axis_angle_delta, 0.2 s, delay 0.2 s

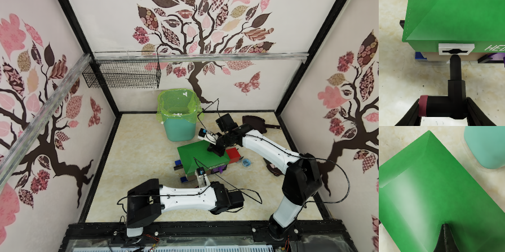R 337 -38 158, 19 50 -84, 93 -37 -1, 0. L 160 10 109, 61 19 -77, 29 -96 -1, 55. Camera -124 62 889, 64 0 -76, -2 -100 -1

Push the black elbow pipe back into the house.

right position: -0.8 -0.5 -2.6; rotation: -0.68 0.73 0.00 4.3
left position: 1.2 0.4 0.1; rotation: -0.65 0.75 0.12 0.3; gripper: 1.3
